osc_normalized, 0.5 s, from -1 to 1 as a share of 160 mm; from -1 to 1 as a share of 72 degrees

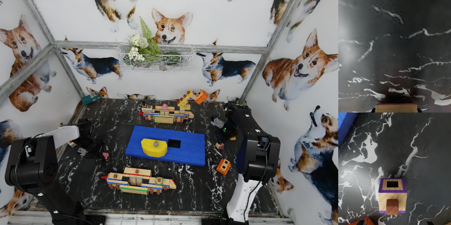R 387 -351 84, 0 0 -100, 49 -87 0, 52. L 307 299 19, 1 -31 -95, 100 -1 1, 31. Camera -49 -51 803, 65 0 -76, 2 -100 2

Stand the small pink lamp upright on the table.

[-0.023, 0.005, -0.157, 0.000, 0.001, -0.001, -0.11, 0.085, 0.020, 0.005, 0.004, -0.035, -0.001, -0.15]
